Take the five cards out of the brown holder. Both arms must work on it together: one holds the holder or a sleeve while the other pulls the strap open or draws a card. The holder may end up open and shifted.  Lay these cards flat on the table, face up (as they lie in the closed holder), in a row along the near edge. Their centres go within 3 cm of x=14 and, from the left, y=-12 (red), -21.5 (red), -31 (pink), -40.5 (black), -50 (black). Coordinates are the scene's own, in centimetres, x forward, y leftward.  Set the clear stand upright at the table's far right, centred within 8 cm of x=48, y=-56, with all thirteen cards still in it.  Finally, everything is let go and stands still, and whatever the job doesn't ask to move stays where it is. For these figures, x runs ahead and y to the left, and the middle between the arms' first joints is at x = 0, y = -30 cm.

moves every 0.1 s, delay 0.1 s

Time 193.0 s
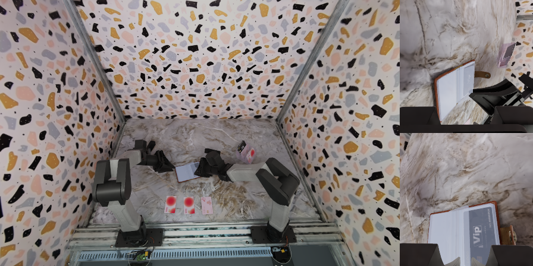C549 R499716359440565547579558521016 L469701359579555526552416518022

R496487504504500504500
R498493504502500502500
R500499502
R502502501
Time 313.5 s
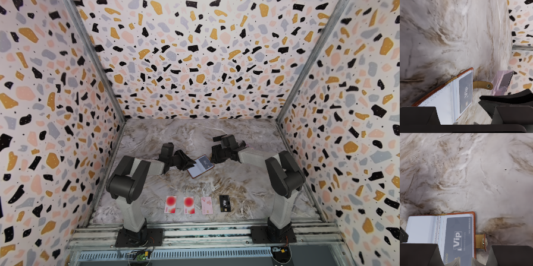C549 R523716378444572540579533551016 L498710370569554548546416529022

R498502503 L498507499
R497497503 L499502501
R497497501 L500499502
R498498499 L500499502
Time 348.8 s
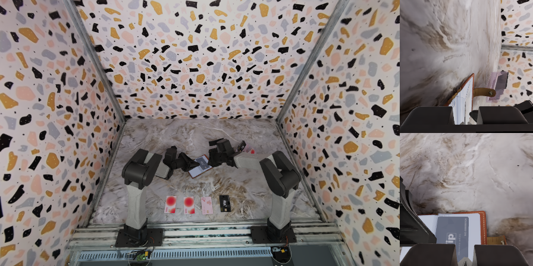C549 R517719376443570544579532552000 L504716375576541551534409524005

R504509493497499498500 L500500503
R504509493497499498500 L500500502
R504508493497499498500 L500500502
R504508493497499498500 L500500502
R504508493497499498500 L500499502
R504509493497499498500 L500499502
R504509493497499498500 L500498503
R504508493497499498500 L500498503
R504509493497499498500 L501498503
R504508493497499498500 L501498502
R504509493497499498500 L500498503
R504509493497499498500 L500498503
R504508493497499498500 L500498503
R504509493497499498500 L501498503
R504508493497499498500 L500498503
R504508493497499498500 L500498503
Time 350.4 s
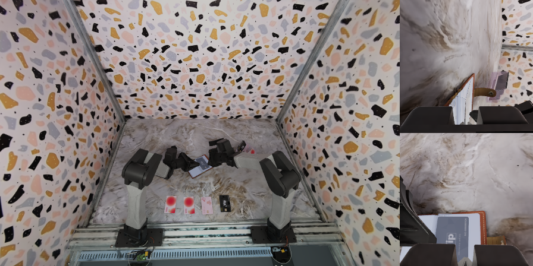C549 R517719376443570544579532552000 L504716375576542550534409524005

R504509493497499498500 L501498503
R504508493497499498500 L500498503
R504508493497499498500 L500498503
R504509493497499498500 L500498503
R504509493497499498500 L500498503
R504508493497499498500 L501497503
R504508493497499498500 L501497504502500501500
R504508493497499498500 L501496504
R504509493497499498500 L501496504
R504509493497499498500 L501496504
R504508493497499498500 L501496504503499501500
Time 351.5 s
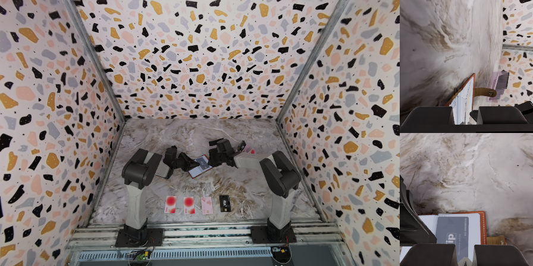C549 R517719376443570544579532552000 L504716375576542550534409525005

R504508493497499498500 L501496504503499501500
R504508493497499498500 L501496504503499500500
R504509493497499498500 L501496504503499501500
R504508493497499498500 L501496504503499501500
R504508493497499498500 L501496504503499501500
R504508493497499498500 L501496504503499501500
R504509493497499498500 L501496504503499501500
R504508493497499498500 L501496504503499500500
R504508493497499498500 L501496504503499501500
R504508493497499498500 L501496504503499501500
R504508493497499498500 L501496504503499501500
R504509493497499498500 L501496504504499500494
R504508493497499498500 L500496504504499499494
R503508493497499498500 L501494505505499498500
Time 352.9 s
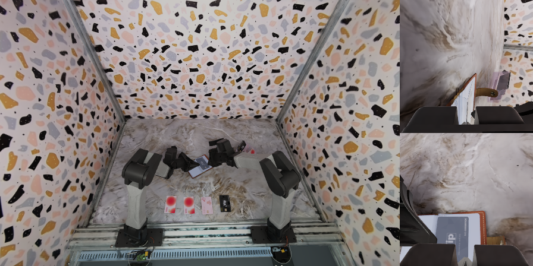C549 R518719377443570544579532552000 L504717375576543549534410525000

R503508493497499498500 L501494504505499497500
R504508493497499498500 L501494504505499498500
R503508493497499498500 L501494504505499498499
R504508493497499498500 L501494504506499498499
R503508493497499498500 L501494504506499498499
R503508493497499498500 L501494504505499498499
R503508493497499498500 L501494504505499498499
R503508493497499498500 L501494504506499498499
R504508493497499498500 L501494504505499498499
R504508493497499498500 L501494504505499498499
R504508493497499498500 L501494504505499498499
R503508493497499498500 L501494504505499498499
R504508493497499498500 L501494504505499498499
R503508493497499498500 L501494504505499498499
R503508493497499498500 L499494502505499498499
R504508493497499498500 L498494501505499498499
R503508493497499498500 L496493499505499498499
R503508493497499498500 L494493497505499498499
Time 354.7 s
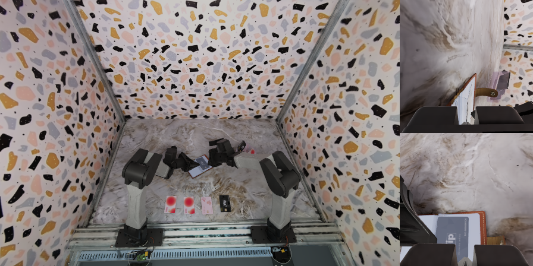C549 R518719377443570544579532552000 L504717375576542549534409525000

R504508493497499498500 L491492495505499498499
R504509493497499498500 L489491493504499498499
R504509493497499498500 L491491493503500498499
R505509494497499498500 L492492493
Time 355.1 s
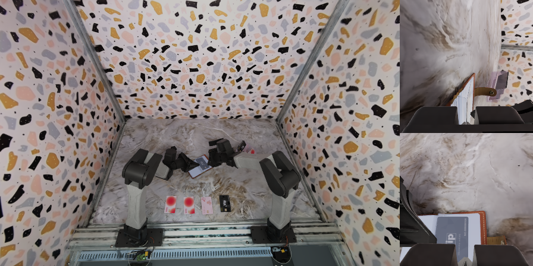C549 R517719376443570544579532552000 L504717374576540551533408523000

R505509494497499498500 L493492493
R505509494497499498500 L493492493
R505509494497499498500 L493492494
R505509494497499498500 L493492494
R506509494497499498500 L494492494
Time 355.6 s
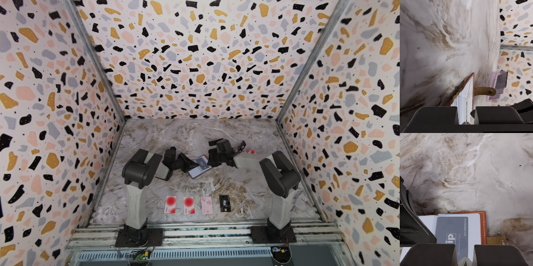C549 R517718376442569543578533553000 L503717374576540552533408522000

R507509496497500498500 L495492496
R509509497498501497500 L498493499
R510509498498501497500 L499493501
R510509498498501497500 L500493501
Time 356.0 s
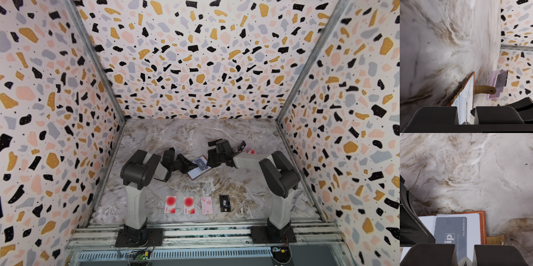C549 R516719375441569542577533554000 L502717372576540551533408523000

R510509498498501497500 L500493502
R510508498498501497500 L500493502
R510508498498501497500 L501493503
R510508499498502497500 L501493503503500499500
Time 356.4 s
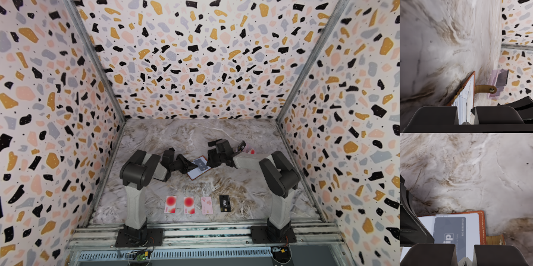C549 R516719375441569541577534554000 L502717372576541550533409524000

R509508498499502496500 L502493504503500499500
R509508498499501496500 L502493504503500499500
R510508499499502496500 L502493504503500499500
R507502499499502497500 L502494504503500499500
R502496499499502497500 L502494504503500499500
R505490502496500487500 L502494504503500499500
R507483504493498478500 L502494504503500499500
R506482507488495470500 L501495504503500500500
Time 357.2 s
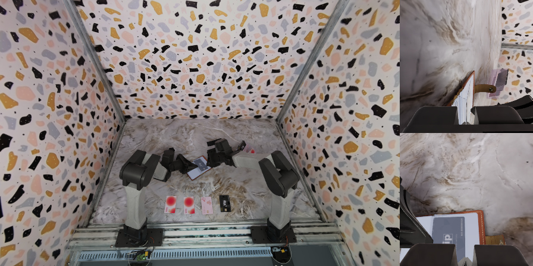C549 R516719375445574539579531553000 L502716371576540550533409524000

R506481510487494466500 L501497504
R505484510487494466500 L501500503
R507486506488495468500 L501501503
R510490500490496475500 L501502503
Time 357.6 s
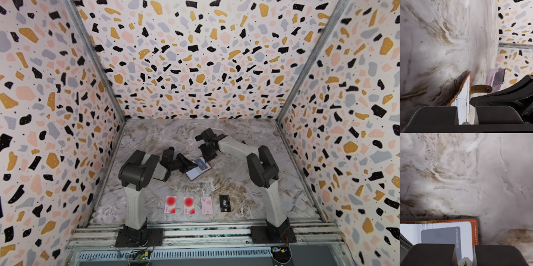C549 R514719379472593522584513553000 L502715372577539550532408522000

R511492498493498483500 L501502503
R510495499497499491500 L501502503
R506495503500499497500 L501502503
R502496505 L501502503
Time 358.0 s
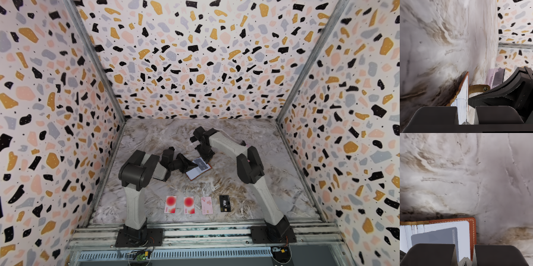C549 R516720378489599512584502554000 L502715372577539550532408522000

R499498508503499501500 L500502503
R498498508504499501500 L500502503
R498498508504499501500 L500502503
R498498508504499501500 L500502503
R498498508504499501500 L499502503
R498498508504499502500 L499502503
R498498508504499502500 L500501502
R498498508503499501500
R499498508503499501500
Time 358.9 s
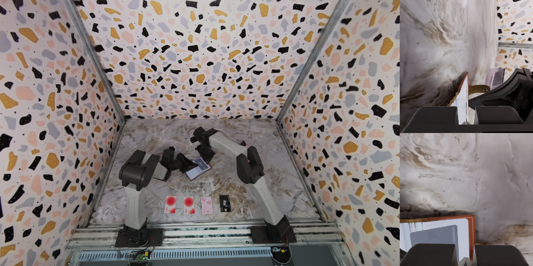C549 R516720377491599511584502554000 L502715372577539550532408521000

R498497508504499502500
R498498508503499502500
R498498507503499501500
R499498506503499501500
R499498506503499501500
R499498506
R499498506
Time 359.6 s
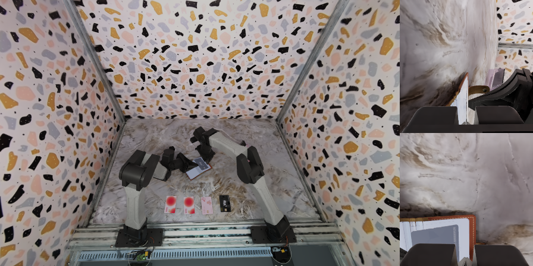C549 R516720378491599512583501555000 L502714373577539551533408521000

R499498505
R498498505 L500501498
R498498505 L500501498
R498498505 L500501498
R498498505 L500501498
R498498505 L500501498
R499501504
R500504503
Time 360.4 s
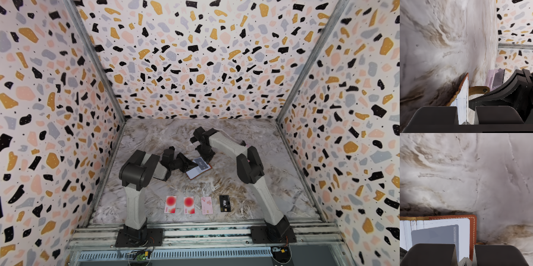C549 R516720378491599512583501555000 L502715373577539551533408521000

R500507502
R501511501
R502514501
R503516500
